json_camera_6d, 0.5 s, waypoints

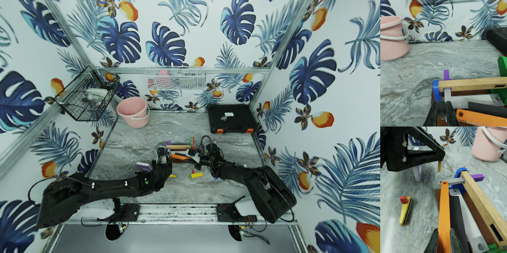R -18 192 745, -89 3 46, 25 -81 53, 14. L -145 154 717, 1 -58 81, 100 4 2, 12. Camera 808, 0 -63 -78
{"right": {"position": [-0.018, 0.192, 0.745], "rotation": [-0.386, -0.587, -0.712, 0.249, -0.809, 0.532], "gripper": 0.014}, "left": {"position": [-0.145, 0.154, 0.717], "rotation": [0.044, -0.812, -0.582, 0.999, 0.041, 0.018], "gripper": 0.012}}

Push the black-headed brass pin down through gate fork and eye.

{"right": {"position": [-0.019, 0.193, 0.745], "rotation": [-0.383, -0.588, -0.713, 0.247, -0.809, 0.534], "gripper": 0.000}, "left": {"position": [-0.145, 0.146, 0.710], "rotation": [-0.001, -0.797, -0.604, 1.000, -0.005, 0.005], "gripper": 0.000}}
